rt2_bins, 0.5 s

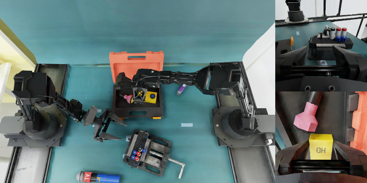R 171 -10 29, 1 0 -100, 99 -14 1, 54. L -34 79 88, -33 -94 -7, -94 33 0, 61. Camera -202 -7 873, 42 1 -91, 0 -100 -2

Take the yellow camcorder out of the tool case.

0 130 129 166 130 125 123 210 160 111 144 124 119 168 89
